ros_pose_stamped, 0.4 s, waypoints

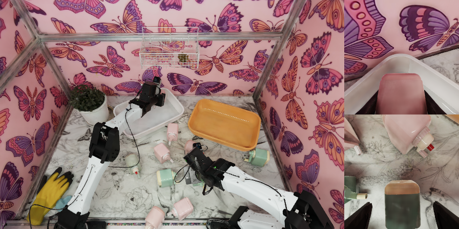R 208 -165 89, 45 7 -89, 19 -98 2, 88. L 652 18 104, 81 -28 -51, -33 -94 -1, 56. Camera -132 -60 879, 64 1 -77, 0 -100 -1
right_pose: {position: {x: 0.2082, y: -0.1654, z: 0.0888}, orientation: {x: -0.967, y: -0.093, z: -0.236, w: 0.011}}
right_gripper: {position: 0.0884}
left_pose: {position: {x: 0.6522, y: 0.0185, z: 0.1038}, orientation: {x: 0.856, y: -0.148, z: 0.488, w: 0.081}}
left_gripper: {position: 0.0562}

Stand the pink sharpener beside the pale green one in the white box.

right_pose: {position: {x: 0.2129, y: -0.1628, z: 0.0626}, orientation: {x: -0.965, y: -0.100, z: -0.241, w: 0.021}}
left_pose: {position: {x: 0.6663, y: 0.0119, z: 0.0644}, orientation: {x: 0.855, y: -0.150, z: 0.489, w: 0.083}}
left_gripper: {position: 0.0155}
